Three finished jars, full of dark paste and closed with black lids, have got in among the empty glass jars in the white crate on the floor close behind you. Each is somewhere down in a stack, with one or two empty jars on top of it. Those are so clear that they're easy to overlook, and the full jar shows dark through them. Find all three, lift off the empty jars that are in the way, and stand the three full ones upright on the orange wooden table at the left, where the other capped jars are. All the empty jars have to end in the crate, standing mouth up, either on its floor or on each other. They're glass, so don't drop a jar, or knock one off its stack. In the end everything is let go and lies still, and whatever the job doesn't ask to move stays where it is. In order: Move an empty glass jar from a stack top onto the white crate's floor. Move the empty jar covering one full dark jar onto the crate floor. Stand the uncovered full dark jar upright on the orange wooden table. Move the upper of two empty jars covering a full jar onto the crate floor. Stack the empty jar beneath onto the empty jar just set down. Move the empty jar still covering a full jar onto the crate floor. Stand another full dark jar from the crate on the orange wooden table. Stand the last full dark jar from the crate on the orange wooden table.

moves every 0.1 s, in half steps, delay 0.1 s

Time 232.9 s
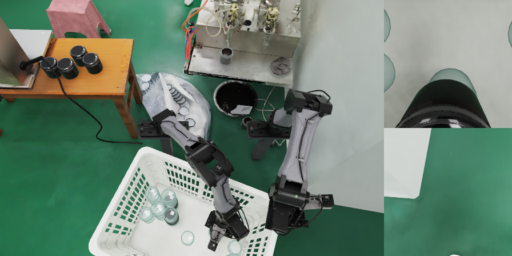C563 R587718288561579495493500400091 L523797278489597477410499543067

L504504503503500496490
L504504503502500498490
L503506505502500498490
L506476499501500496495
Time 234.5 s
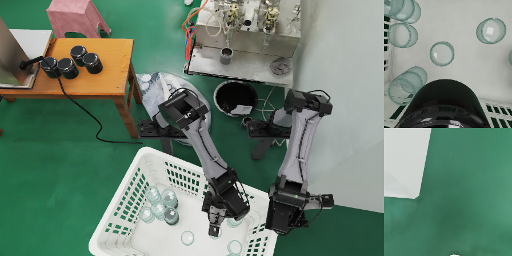C563 R587718288561579495493500400091 L518744289497597474402502522062

R456508482489516502495 L455348644506444503500
R428514482489536504500 L456368663506440503500
R404522479487554506500 L454386675505438505500
R391524487491576507500 L454412687505436505500
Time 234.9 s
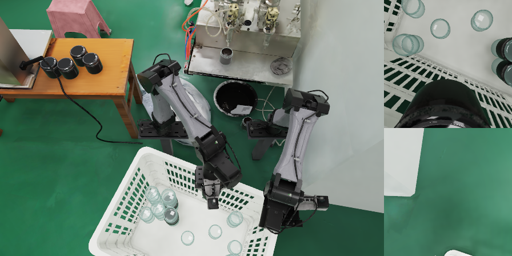C563 R582719287560579489484499401086 L512721307504596473400503496062

R385518484490588510500 L455430693505436505500
R377514481490598510500 L459450692503436507500
R372514480492602513500 L460462688503438507500
R363520482494606513500 L460474672501442504500
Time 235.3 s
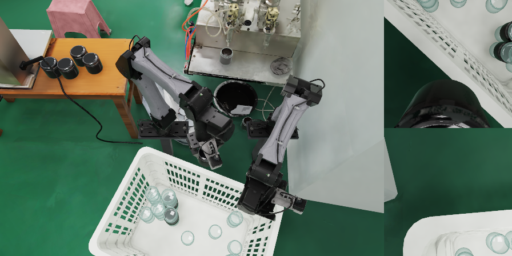C563 R567723289550580467446499416086 L509708335512596475408502461062

R356520487494610513500 L457482653501450504500
R349518490494612513500 L455484630499458504500
R345514496494614513500 L455486610498464502500
R340510499494614513500 L451484593498470500500
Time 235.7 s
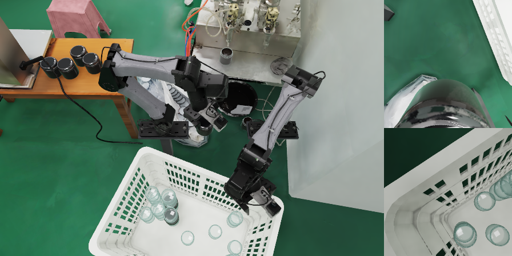C563 R551728291528583451412501452086 L508705362520597483429502430062

R339508505492614513500 L452482581496472497500
R341526515498616512500 L453484575494474501500
R346546524503616509500 L456486569491474503500
R345544530503618509500 L455480563492474501500
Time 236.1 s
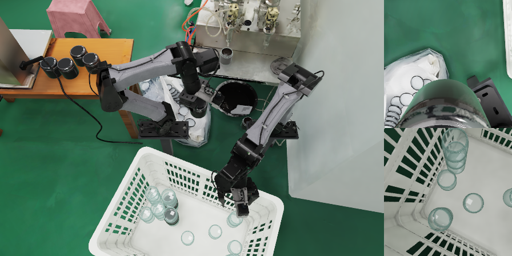C563 R533732293500585447400502502086 L502704380521597490451501413062

R343544538503620509500 L453476559492474497500
R348536545502620513500 L447472558495470493500
R348526547502620514500 L442470555497468491500
R348520547503620517500 L434468552500464490500
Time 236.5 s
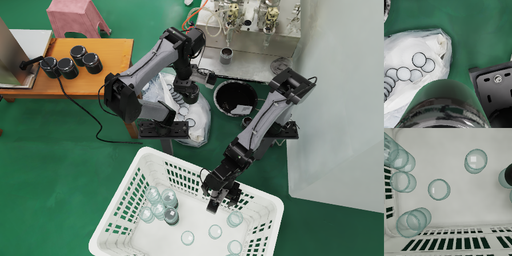C563 R518740299479589461414502551086 L494703395520598493476498403062

R347514551503620517500 L433466549500462490500
R351512551501620516500 L422464554499454492500
R360514559501618516500 L417462557499448492500
R373524555500606514500 L399458570503436492500
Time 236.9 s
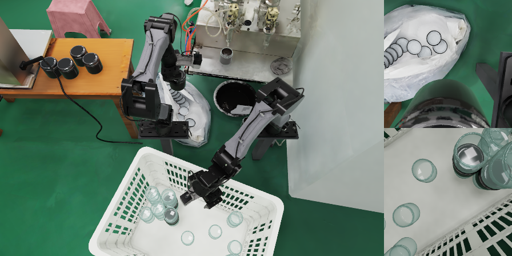C563 R500744303462590480451499587086 L481699408522598501508499400062

R385532553498596514500 L387456580507426493500
R408530539496568513500 L372456582509418495500
R427524526495544515500 L366460582509416497500
R446512519497526516500 L361464588509412497500
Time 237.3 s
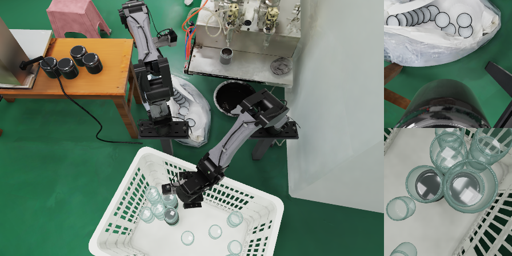C563 R487749307457590494486500599086 L460695423519598510550499414062

R451502512499518518500 L359466589508408499500
R451498512501516518500 L355472589510406502500
R453498512501514518500 L351474586510402502500
R455500515501514518500 L355478578508406503500
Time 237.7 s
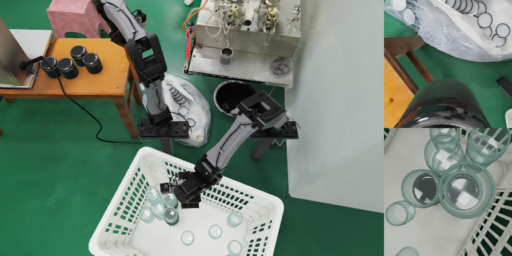C563 R486750307458590494490501599086 L436693438513597518584499446062

R457502517501514518500 L359482575508410503500
R457502517501514518500 L382488563509424506500
R457502517501514518500 L402492552511436506500
R461500514501512516500 L445498527510458504500
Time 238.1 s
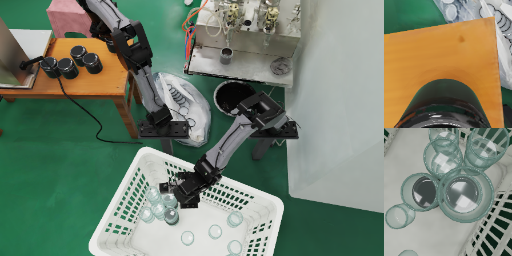C563 R484750307456590495491501600086 L416694451505598522599499484062

R470496507500508514500 L473500514510476504500
R480494501498504510500 L489502502508488503500
R488494498499502506500 L496512499506492503500
R496498499 L498504498506496503500
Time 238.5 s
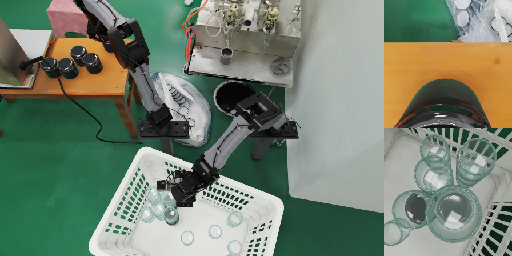C563 R480750309451587498495500600086 L412698455503597523600498496062

L496492497507496505500
L497492495506498503500
L499492492506498503500
L501490492
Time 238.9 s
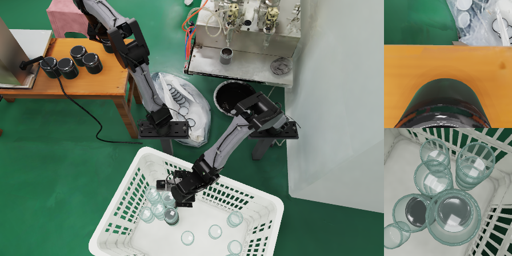C563 R480750309450586498496500600086 L411699455502597523600498497062

L501492492
L502492490
L502490490
L504490490
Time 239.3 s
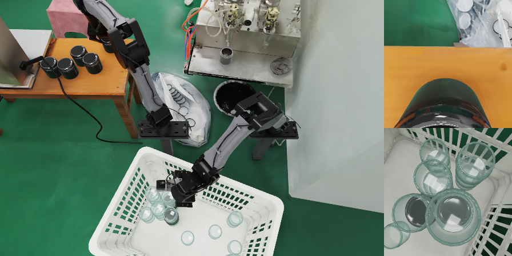C563 R480750309450587498496500600086 L411699456501597524600499497062

L504492490
L501492492
L501492492
L501492494
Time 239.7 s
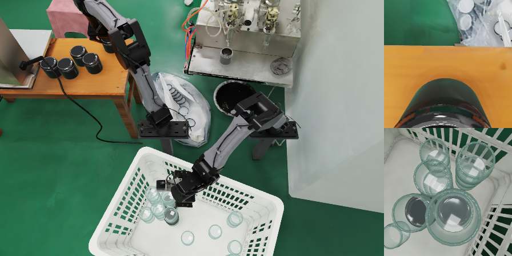C563 R480750309450587498496500600086 L411699455501597525600500497062

L501492494
L501492496
L503492496
L504492499
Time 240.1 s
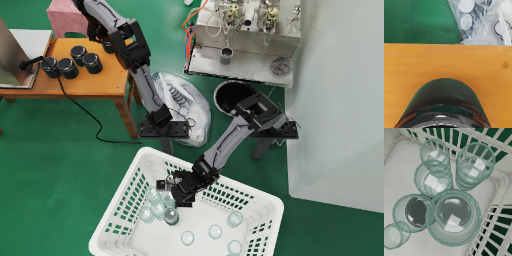C563 R480750309450586498496500600086 L411699455501597525600500498062

L504492499
R504502501 L502492500
L502494502
L502496502
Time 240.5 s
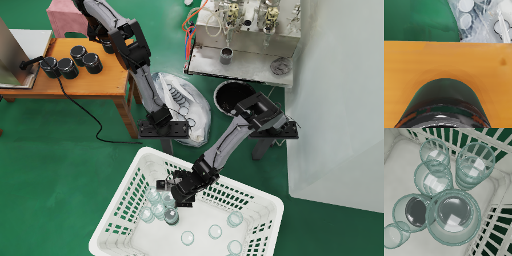C563 R480750309450587498496500600086 L411698454501597525600500498062

L499498504
L499498504
L499498504
L499496504
L499498504
L499498504
L499498504
L499498504
L499498504
R494508499 L499500504
R490516498498500502500 L499504504
R482526499 L499506504500500500530
R476532500498498502500 L500508502500500500530
R466530496 L500510502500500500518
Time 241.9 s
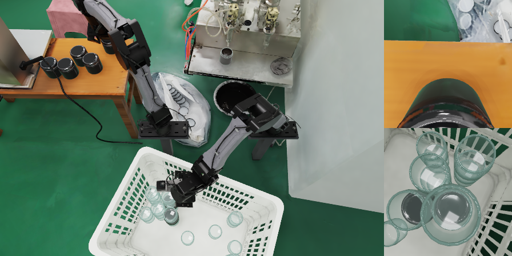C563 R480754310452588499496499600086 L411698454501597525600500498082

R461526489497498508500 L500512502
R460522485496496510500 L502516500
R460520485496496510500 L502520498496500497500
R466514488496496510500 L508512489493500495500
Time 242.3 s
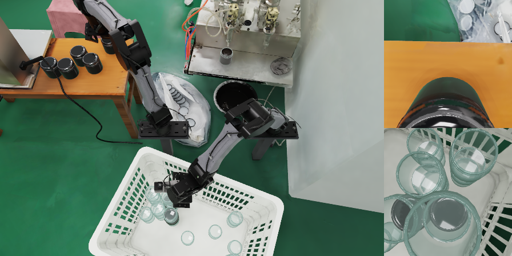C563 R478760310454589500497499600086 L411697454500596526600500498091

R467508490497496508500 L511504482491500492500
R473500489497496508500 L512482480491500492500
R476496488496496510500 L512460480495500493500
R479494490497496508500 L532450481497508493500
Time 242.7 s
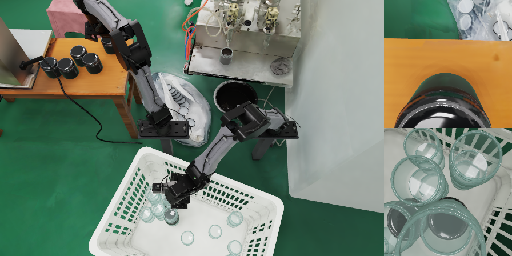C563 R476763310454589500497499600086 L412694454500596527600501498091

R481496491497496508500 L555460477493516491500
R483496491497496508500 L599472468491532492500
R483496491497496508500 L632474466491544494500
R485496493497498506500 L664488467494558497500
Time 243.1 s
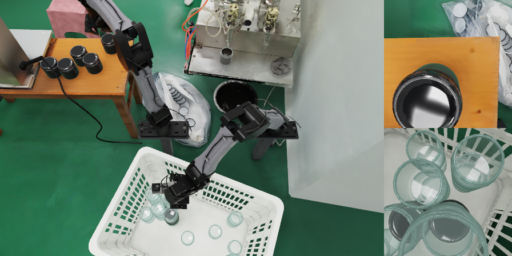C563 R475763310453588499496499600086 L419684452501596530600502491091

R490496496 L672510467494562497500
R494498497 L671542464491562494500
R496498497 L664558467489562496500
L659566471488560498500
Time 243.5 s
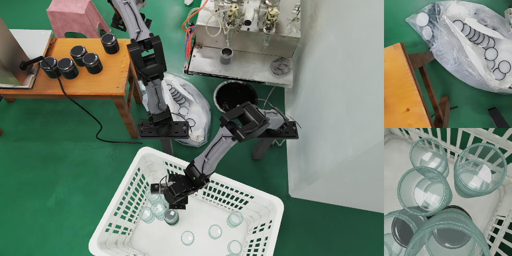C563 R473763309451587498496500600086 L448681446510595529592502460091

L654564478493558503500
L652560479495558503500
L652558479497554504500
L651570483491552505500
